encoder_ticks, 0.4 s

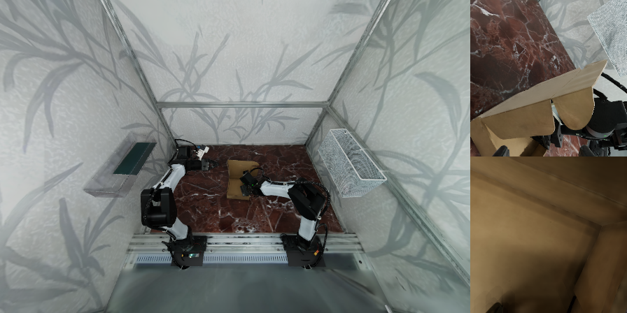R joints 46 108 60 -16 14 23, 319 -37 17, 46 14 -88, 32 -95 2, 66. L joints 3 92 68 -29 66 -1, 370 166 224, 27 -91 -32, -51 -42 75, 48. Camera -116 47 878, 64 0 -77, 0 -100 -1
2571,3274,2730,1869,2206,2312,66,2084,3100,2821,1713,2804,2035,48

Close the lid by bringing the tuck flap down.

2573,3279,2727,1839,2213,2311,66,2032,3009,2789,1776,2661,1676,70
